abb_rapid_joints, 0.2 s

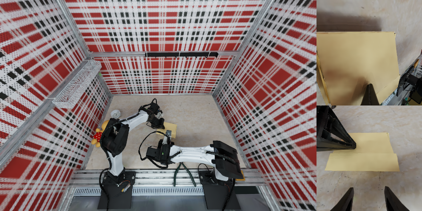R joints 77 107 72 -52 50 89, 201 -3 100, 76 -15 -64, -22 -97 -4, 50. L joints -30 110 79 -41 34 -25, 311 15 83, -7 -61 -79, -16 -77 61, 0. Camera -54 54 799, 64 0 -77, 0 -100 -1
T_ROB_R: MoveAbsJ [76.9,107.2,72.0,-51.9,50.2,88.7], vmax, fine, tool0;
T_ROB_R: g_MoveTo 49.7;
T_ROB_L: MoveAbsJ [-30.3,110.5,78.7,-41.0,34.4,-24.5], vmax, fine, tool0;
T_ROB_L: g_MoveTo 0.0;

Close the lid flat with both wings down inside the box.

T_ROB_R: MoveAbsJ [76.8,108.9,71.0,-51.1,45.6,87.8], vmax, fine, tool0;
T_ROB_R: g_MoveTo 50.2;
T_ROB_L: MoveAbsJ [-30.7,111.3,77.4,-36.6,32.5,-24.9], vmax, fine, tool0;
